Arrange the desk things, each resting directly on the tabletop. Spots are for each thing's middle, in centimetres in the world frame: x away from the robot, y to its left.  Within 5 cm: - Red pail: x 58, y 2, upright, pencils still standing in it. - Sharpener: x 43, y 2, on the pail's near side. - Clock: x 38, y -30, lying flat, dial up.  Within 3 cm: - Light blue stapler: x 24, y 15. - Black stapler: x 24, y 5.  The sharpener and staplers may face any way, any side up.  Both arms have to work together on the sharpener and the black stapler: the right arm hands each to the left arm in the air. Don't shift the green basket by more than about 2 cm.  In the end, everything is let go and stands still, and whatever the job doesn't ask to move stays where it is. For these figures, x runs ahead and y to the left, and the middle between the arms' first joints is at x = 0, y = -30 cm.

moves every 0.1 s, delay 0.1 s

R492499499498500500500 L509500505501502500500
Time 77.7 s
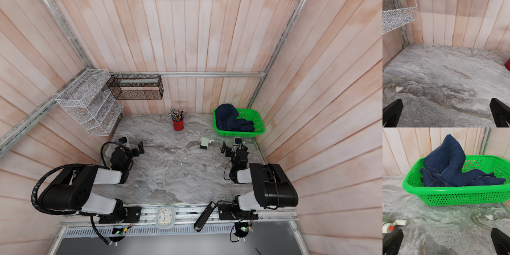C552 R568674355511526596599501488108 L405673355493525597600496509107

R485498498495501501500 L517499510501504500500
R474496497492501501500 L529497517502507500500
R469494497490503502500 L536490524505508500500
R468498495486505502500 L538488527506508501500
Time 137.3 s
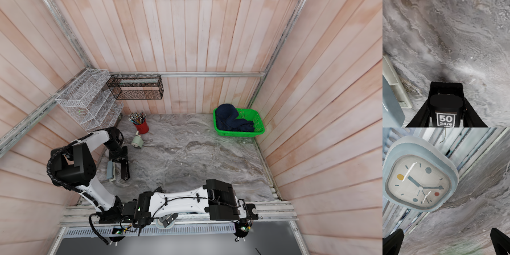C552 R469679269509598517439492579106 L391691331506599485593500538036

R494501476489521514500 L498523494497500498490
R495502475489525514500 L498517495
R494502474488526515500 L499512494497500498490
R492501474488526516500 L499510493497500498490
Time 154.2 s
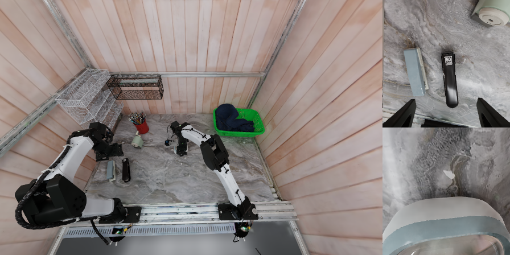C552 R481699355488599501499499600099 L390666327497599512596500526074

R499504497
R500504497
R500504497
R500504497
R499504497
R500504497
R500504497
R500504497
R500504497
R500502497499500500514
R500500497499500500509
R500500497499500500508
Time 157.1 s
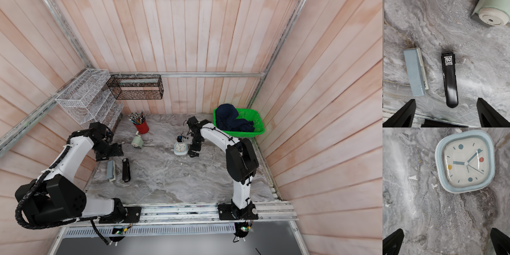C552 R501678345476597501515502599106 L390666327497599512596500526074

R504488498504506508500
R501489499503504506500
R501489499503503505500
R502489499503504505500
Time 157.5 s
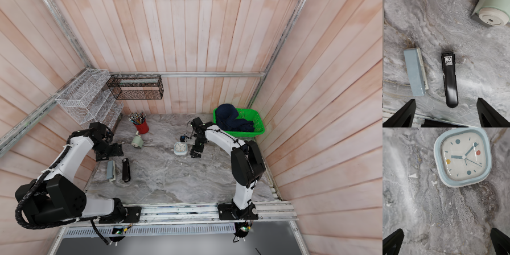C552 R504678344472596504519502598106 L390666327497599512596500526074

R504489496503504506500
R505489496503505506500
R502488499503504505500
R499489501503503504500
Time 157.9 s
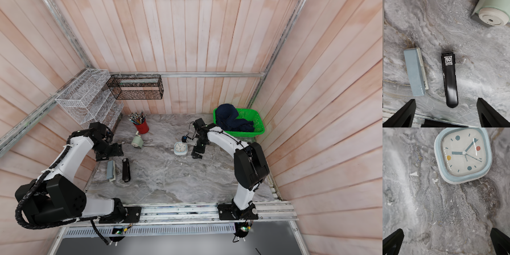C552 R506678342470595505522502598106 L390666327497599512596500526074

R498490501502502503500
R498490500502502503500
R498490500502502503500
R498491500502502503500
R498491500502501503500
R498491500502501503500
R499491500502501503500
R499491500502501503500
R499491500502501502500
R499491499502501502500
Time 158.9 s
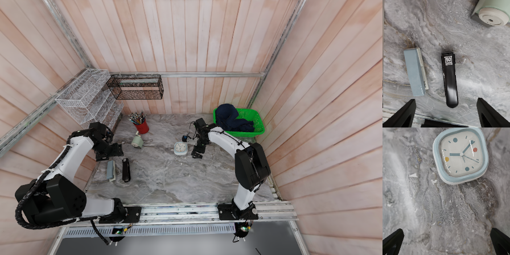C552 R506677343469595506523501597106 L390666327497599512596500526074

R499491499502501502500
R499491499502501502500
R499491499502501502500
R499491499502501502500
R498492499
R498494500
R499498500
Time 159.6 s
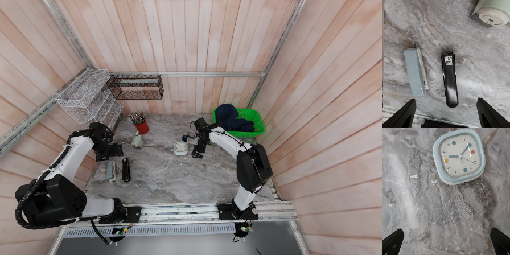C552 R506675343468594508523500597106 L390666327497599512596500526074

hold
hold
hold
hold
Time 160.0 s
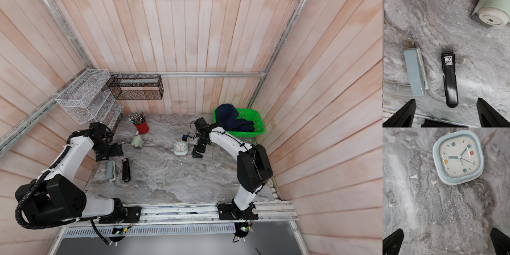C552 R506675343467594508524500597106 L390666327497599512596500526074

done
